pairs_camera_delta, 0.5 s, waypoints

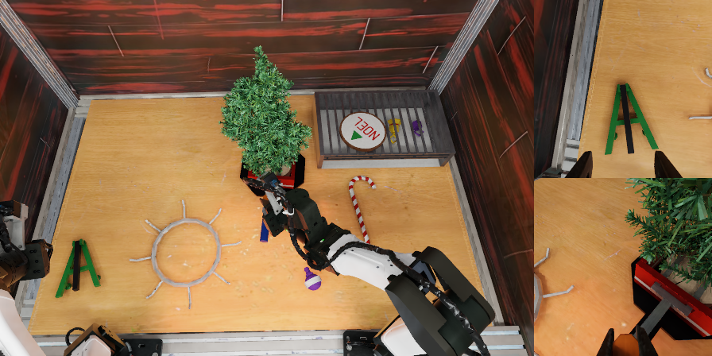R -2 53 884, -53 -35 77, 78 -56 28, 16. L -470 148 734, -14 -9 99, 99 -11 13, 42. Camera 924, -2 -46 -89

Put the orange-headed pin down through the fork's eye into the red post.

R: position x=+1 y=+7 z=+13 rotation rx=-1.5 ry=+1.3 rz=-0.7 grip=-16 | L: position x=+18 y=-5 z=+6 rotation rx=+2.1 ry=+5.2 rz=+1.2 grip=-1
